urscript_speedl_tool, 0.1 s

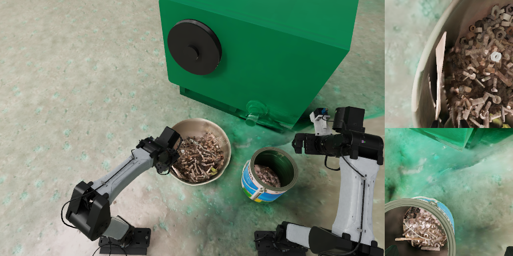R 409 657 353, 0 88 48, 100 2 -4, 95. L -89 845 366, 15 96 25, 76 -27 59, 19. Camera 974, 0 84 54, 100 0 0

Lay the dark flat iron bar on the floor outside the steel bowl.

speedl(in_tool([0.000, 0.000, 0.000, 0.00, 0.00, 0.00]), a=5) # right
rq_move(0) # right
speedl(in_tool([-0.008, -0.003, 0.086, 0.08, -0.01, 0.01]), a=5) # left
rq_move(201) # left
